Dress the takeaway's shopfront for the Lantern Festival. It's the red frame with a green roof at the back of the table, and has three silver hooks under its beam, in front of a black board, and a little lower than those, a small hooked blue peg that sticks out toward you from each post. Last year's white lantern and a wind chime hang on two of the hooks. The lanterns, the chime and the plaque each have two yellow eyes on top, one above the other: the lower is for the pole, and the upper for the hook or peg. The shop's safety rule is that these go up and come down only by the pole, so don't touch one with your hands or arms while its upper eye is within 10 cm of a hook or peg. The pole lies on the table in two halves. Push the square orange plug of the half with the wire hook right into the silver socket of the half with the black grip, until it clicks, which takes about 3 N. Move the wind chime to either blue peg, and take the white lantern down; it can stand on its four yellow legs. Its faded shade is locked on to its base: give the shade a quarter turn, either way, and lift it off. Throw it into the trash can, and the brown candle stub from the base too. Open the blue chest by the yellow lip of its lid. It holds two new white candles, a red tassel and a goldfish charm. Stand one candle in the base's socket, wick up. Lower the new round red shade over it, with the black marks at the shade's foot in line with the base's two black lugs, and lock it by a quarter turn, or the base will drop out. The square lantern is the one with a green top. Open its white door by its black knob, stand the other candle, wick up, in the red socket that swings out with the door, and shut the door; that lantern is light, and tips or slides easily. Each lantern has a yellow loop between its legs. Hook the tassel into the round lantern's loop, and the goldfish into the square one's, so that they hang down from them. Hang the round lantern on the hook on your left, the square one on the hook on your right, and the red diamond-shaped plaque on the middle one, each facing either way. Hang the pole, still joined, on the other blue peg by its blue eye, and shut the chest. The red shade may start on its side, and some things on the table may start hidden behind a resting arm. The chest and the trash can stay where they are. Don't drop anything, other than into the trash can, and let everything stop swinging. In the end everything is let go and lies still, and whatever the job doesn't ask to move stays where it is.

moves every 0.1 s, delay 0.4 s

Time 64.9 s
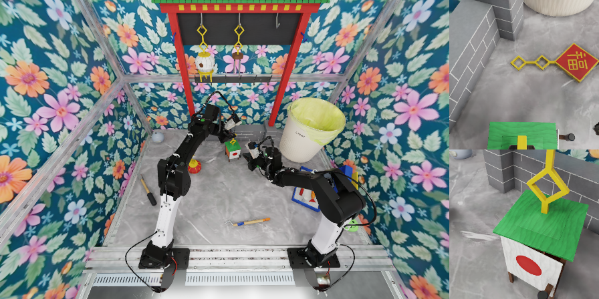C551 R526669378434533567571498570000 L514650394573562529535502406005

L498502498
R494502505500502501500 L498501498
R487504510501504501500 L498501498
R479509515500505501500 L498501498
R472513521500505502500 L498501498
R477513521500503501500 L498501498
R486511518500501501500 L498501498
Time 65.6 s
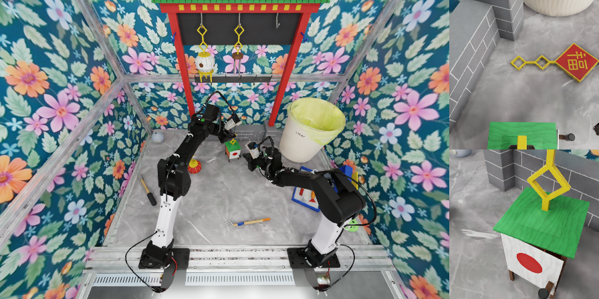C551 R527669378434534567571498570000 L514650394573562529535502406005

R493505517500499501500 L498501498
R493502516501498501500 L498502498
R494504517 L498501498
R497508516499498500500 L498501498
